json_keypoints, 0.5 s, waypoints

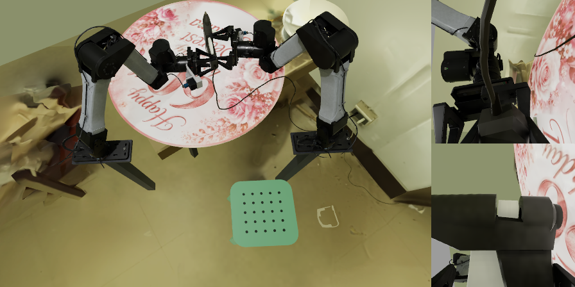R 339 -23 143, 20 97 -11, -27 -5 -96, 95. L 288 -19 126, 1 -100 -1, -11 0 -99, 42. Camera -304 -16 863, 35 0 -94, -4 -100 -2
{"right": {"points": [314.9, -140.3, 155.9, 354.4, -20.7, 198.3, 323.6, -26.3, 88.1]}, "left": {"points": [287.0, 101.4, 126.6, 284.9, -18.4, 95.0, 291.9, -18.7, 156.9]}}

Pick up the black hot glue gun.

{"right": {"points": [318.5, -127.9, 151.9, 361.8, -9.1, 192.9, 329.4, -14.6, 83.1]}, "left": {"points": [286.9, 101.4, 126.6, 285.6, -18.5, 103.2, 290.8, -18.7, 148.5]}}
